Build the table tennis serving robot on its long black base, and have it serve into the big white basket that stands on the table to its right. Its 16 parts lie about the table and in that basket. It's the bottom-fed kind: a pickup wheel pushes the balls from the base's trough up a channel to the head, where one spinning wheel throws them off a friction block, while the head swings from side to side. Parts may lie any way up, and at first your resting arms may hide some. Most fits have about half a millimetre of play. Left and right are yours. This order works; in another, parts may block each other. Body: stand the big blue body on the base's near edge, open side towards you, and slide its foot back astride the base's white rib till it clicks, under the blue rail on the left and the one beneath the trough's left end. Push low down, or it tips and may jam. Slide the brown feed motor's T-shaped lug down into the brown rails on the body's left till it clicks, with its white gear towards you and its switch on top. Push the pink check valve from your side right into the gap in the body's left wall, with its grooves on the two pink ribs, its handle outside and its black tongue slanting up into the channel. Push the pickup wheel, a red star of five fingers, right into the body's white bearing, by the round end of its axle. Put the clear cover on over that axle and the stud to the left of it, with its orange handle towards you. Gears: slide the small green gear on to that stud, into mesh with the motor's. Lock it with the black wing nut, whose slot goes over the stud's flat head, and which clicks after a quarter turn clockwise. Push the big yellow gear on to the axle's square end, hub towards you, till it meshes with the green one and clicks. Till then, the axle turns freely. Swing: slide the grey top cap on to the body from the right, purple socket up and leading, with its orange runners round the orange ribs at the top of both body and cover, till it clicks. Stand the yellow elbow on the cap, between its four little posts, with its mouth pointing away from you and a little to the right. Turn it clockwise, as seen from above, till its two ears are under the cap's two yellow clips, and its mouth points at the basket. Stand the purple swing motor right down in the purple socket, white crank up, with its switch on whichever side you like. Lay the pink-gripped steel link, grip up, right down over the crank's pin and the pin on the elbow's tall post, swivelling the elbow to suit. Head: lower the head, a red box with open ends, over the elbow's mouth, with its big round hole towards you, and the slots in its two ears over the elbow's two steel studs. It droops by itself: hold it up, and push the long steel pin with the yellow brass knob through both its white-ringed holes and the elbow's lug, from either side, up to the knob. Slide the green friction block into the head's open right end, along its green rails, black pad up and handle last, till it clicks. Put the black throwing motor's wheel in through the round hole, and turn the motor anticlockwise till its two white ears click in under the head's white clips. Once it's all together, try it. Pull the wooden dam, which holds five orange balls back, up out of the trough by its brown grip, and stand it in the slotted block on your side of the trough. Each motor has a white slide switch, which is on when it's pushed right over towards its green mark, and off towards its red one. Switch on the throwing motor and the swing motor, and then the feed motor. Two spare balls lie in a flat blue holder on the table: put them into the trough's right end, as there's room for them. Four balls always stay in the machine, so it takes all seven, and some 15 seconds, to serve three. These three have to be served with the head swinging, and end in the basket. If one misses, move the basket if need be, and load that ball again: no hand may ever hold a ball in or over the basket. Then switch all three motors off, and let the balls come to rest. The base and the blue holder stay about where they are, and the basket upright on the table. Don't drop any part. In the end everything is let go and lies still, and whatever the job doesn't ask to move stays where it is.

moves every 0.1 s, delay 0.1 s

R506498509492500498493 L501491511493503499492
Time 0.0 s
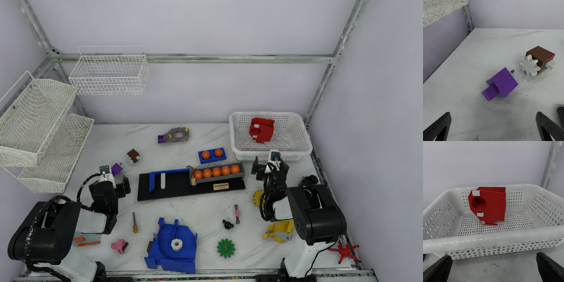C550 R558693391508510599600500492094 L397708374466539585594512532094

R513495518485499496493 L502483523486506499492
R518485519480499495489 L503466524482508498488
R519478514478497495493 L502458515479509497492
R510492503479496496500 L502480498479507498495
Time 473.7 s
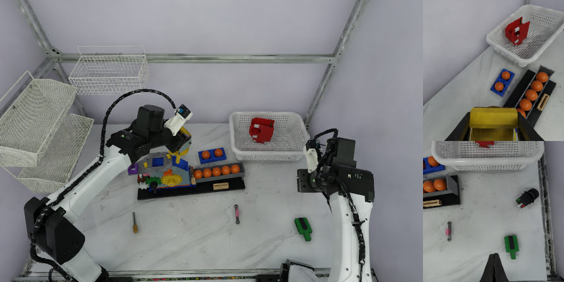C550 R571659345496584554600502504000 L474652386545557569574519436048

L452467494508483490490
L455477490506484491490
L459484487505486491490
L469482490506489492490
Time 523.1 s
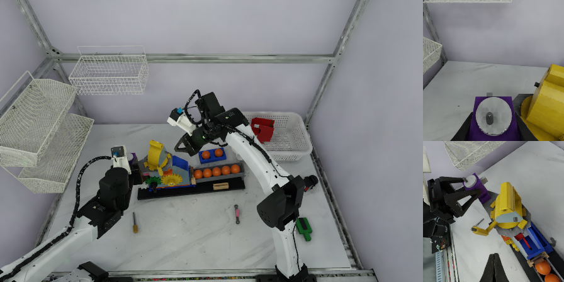C550 R466653369421561502530536588000 L428667369486529595599500514040

hold
L501500502
L501500502
L501500502
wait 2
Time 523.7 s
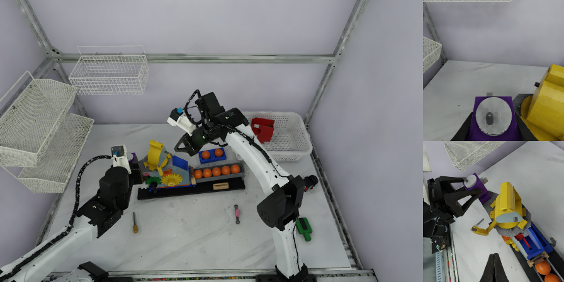C550 R466653369421561502530536588000 L428667369486530594599500514040

hold
hold
hold
hold
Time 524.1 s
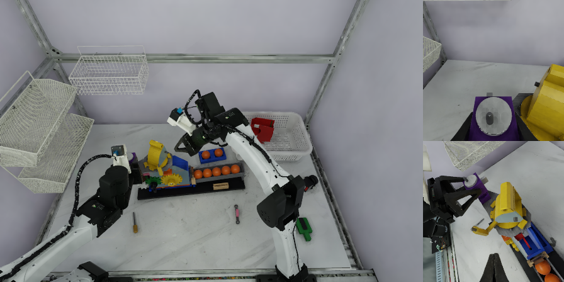C550 R466653369421561502530536588000 L428667369486530594599500514040

hold
L500503501
L500506500
L500509500
L500512500501501500490
L500511500
L501511500
L501511501
L501511501
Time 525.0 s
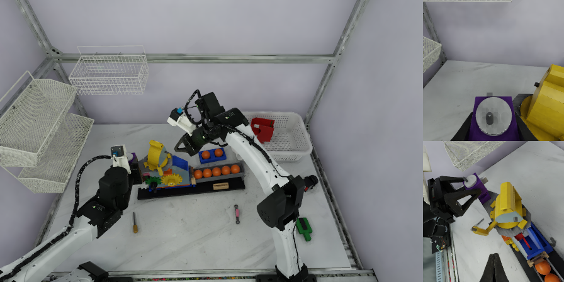C550 R466653369421561502530536588000 L428667369487529595599499514040

L501511501
L501511501
L501511500
L501511500
L501511501
L501511501
L501511501
L501511501
L501511500
L501512501
L501513501
L501515501498501500490
L501515501
L501515501
L501516501
L500517501498501500490
L500517500
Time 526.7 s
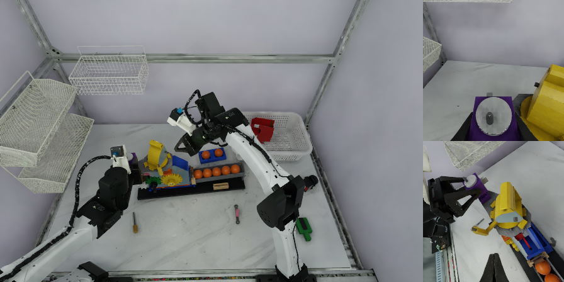C550 R466653369421561502530536588000 L428667369487529595599499514040

L501517500
L501516500
L501517500497501501490
L501517500497501501490
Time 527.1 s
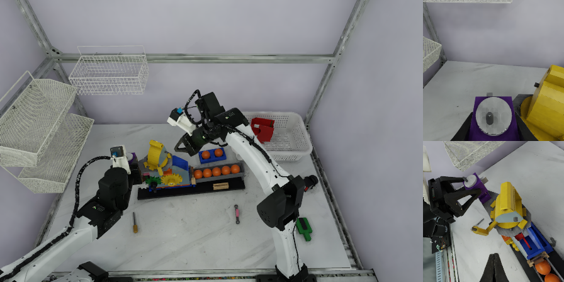C550 R466653369421561502530536588000 L428667369487528595599498514040

L501517500497501500490
L501516500497501500490
L500517500497501501490
L501517500497501501490
L501516500497501501490
L501517500497501501490
L501516500497501501490
L501516500497501501490
L501517500497501501490
L501514500497501501490
L500511500497501501490
L500509501
L500506501
L501505501498501501490
L500502501
L500501502
L501500502
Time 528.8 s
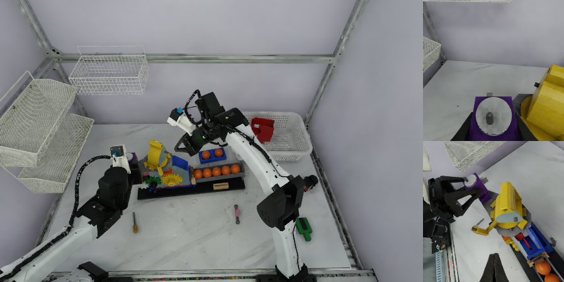C550 R466653369421561502530536588000 L428667369487529595599499514040

L501500502
hold
hold
hold
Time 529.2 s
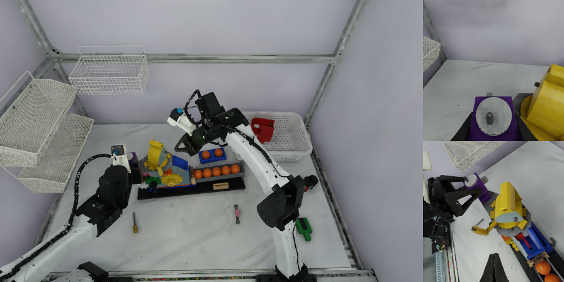C550 R466653369421561502530536588000 L428667369487531594599500514040

hold
L500503501
L500506501501501500490
L500509501
L501511500
L501511500
L501511500
L501511501
